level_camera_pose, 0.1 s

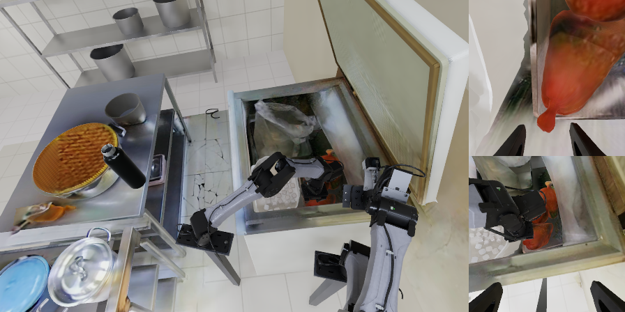R 298 715 352, 8 77 63, 99 0 -13, 92. L 210 1036 488, -3 100 -7, 100 4 5, 47. Camera 1243, -11 80 59, 99 14 0
R575679338508577563599500487092 L552759372497600493600504505047

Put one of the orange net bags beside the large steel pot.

L551759371494599491600506505046
